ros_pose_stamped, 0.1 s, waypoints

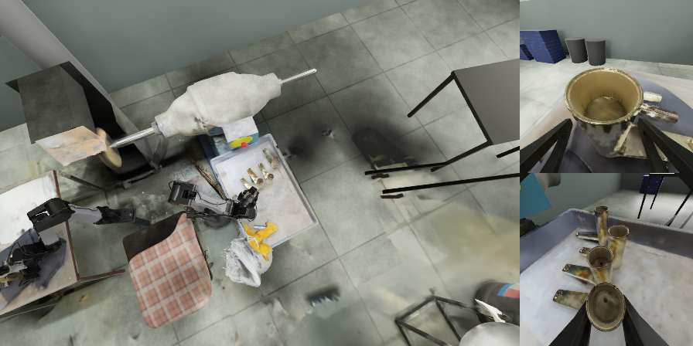R 67 -541 -9, 69 -56 -46, -64 -77 -4, 38. L -279 613 47, -62 75 -25, 77 63 0, 92. Camera -254 -538 1336, 30 -3 -95, -7 -100 1
right_pose: {position: {x: 0.0671, y: -0.5413, z: -0.0094}, orientation: {x: 0.799, y: -0.301, z: 0.495, w: 0.162}}
right_gripper: {position: 0.0377}
left_pose: {position: {x: -0.2792, y: 0.6131, z: 0.0470}, orientation: {x: -0.337, y: -0.714, z: -0.262, w: 0.554}}
left_gripper: {position: 0.0916}

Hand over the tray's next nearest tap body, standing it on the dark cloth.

right_pose: {position: {x: 0.0716, y: -0.5489, z: 0.0051}, orientation: {x: 0.797, y: -0.267, z: 0.510, w: 0.184}}
right_gripper: {position: 0.0000}
left_pose: {position: {x: -0.2738, y: 0.6078, z: 0.0600}, orientation: {x: -0.338, y: -0.710, z: -0.270, w: 0.556}}
left_gripper: {position: 0.0920}
